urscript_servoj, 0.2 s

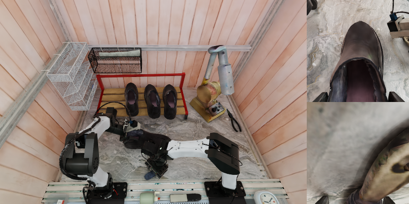R joints 69 112 70 -40 -17 116, 84 65 14, -23 23 -94, -71 -71 0, 61. L joints -1 92 54 -50 55 87, 262 159 115, 1 -82 -57, -100 -1 0, 68. Camera -120 78 871, 64 -2 -77, -1 -100 1
servoj([1.2102, 1.9529, 1.2224, -0.6959, -0.2908, 2.0209]) # right
rq_move(87) # right
servoj([-0.0249, 1.6017, 0.9441, -0.8781, 0.9668, 1.5224]) # left
rq_move(68) # left

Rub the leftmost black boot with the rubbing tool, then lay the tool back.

servoj([1.2166, 1.9492, 1.2110, -0.6989, -0.2745, 2.0228]) # right
rq_move(199) # right
servoj([-0.0276, 1.6073, 0.9401, -0.8729, 0.9414, 1.5195]) # left
rq_move(180) # left
